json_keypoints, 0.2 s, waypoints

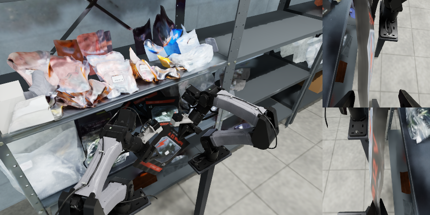R 73 -90 154, 1 71 -71, 100 -2 0, 1. L 57 53 174, -4 -69 -72, -99 -4 10, 60. Camera -467 357 856, 66 -43 -61, -55 -84 0
{"right": {"points": [71.2, -174.6, 239.0, 62.1, -89.8, 153.9, 83.3, -90.2, 154.0]}, "left": {"points": [61.6, 135.9, 260.7, 17.2, 51.6, 177.5, 96.7, 55.1, 169.9]}}

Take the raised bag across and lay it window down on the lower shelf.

{"right": {"points": [71.2, -174.7, 238.9, 62.8, -90.0, 153.8, 82.8, -90.3, 153.8]}, "left": {"points": [65.2, 133.5, 261.2, 25.5, 48.9, 176.0, 104.6, 55.9, 169.4]}}
